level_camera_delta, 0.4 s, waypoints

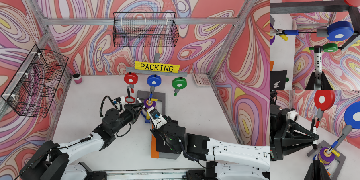R 80 616 345, -46 25 85, 81 -27 51, 10. L 36 625 405, 75 2 66, 1 -100 2, 9. Camera 872, 0 78 63, 100 0 0

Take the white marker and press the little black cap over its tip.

R498503500500499499490 L500500500500500500491
